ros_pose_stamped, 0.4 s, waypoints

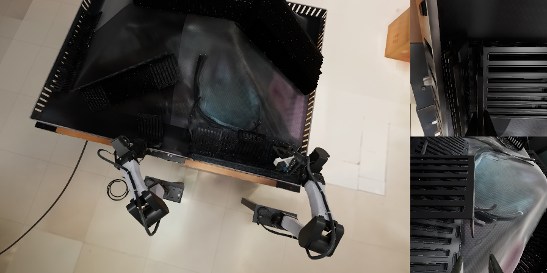R 352 -194 178, 43 86 -29, 57 -1 82, 24. L 227 462 99, 58 0 -82, 81 11 57, 4. Camera 116 105 1134, 20 5 -98, 24 -97 0
right_pose: {position: {x: 0.3520, y: -0.1944, z: 0.1776}, orientation: {x: -0.386, y: -0.705, z: -0.595, w: 0.023}}
right_gripper: {position: 0.0244}
left_pose: {position: {x: 0.2268, y: 0.4617, z: 0.0988}, orientation: {x: 0.635, y: 0.711, z: 0.202, w: 0.225}}
left_gripper: {position: 0.0040}

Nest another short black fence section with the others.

right_pose: {position: {x: 0.3522, y: -0.1944, z: 0.1778}, orientation: {x: -0.385, y: -0.705, z: -0.595, w: 0.022}}
right_gripper: {position: 0.0240}
left_pose: {position: {x: 0.2279, y: 0.4608, z: 0.0986}, orientation: {x: 0.634, y: 0.712, z: 0.200, w: 0.226}}
left_gripper: {position: 0.0190}
